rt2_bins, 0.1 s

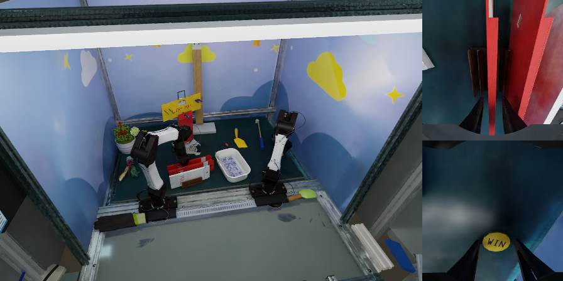R 292 -495 13, 0 -1 -100, 18 -98 1, 60. L 201 146 97, 5 -9 -99, -98 -21 -3, 31. Camera -795 143 1051, 77 -12 -62, -15 -99 0

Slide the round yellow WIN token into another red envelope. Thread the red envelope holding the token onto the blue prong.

0 128 128 128 128 128 128 208 128 128 128 128 128 128 255
